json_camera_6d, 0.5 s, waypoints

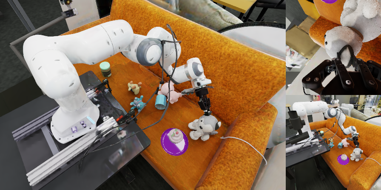R 394 113 963, 25 97 -6, 65 -12 75, 30. Camera 1056, 0 -56 -83
{"arm": {"position": [0.394, 0.113, 0.963], "rotation": [-0.715, 0.227, 0.662, 0.654, -0.121, 0.747], "gripper": 0.030}}

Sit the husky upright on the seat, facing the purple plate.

{"arm": {"position": [0.395, 0.120, 0.978], "rotation": [-0.714, 0.241, 0.657, 0.648, -0.128, 0.751], "gripper": 0.000}}
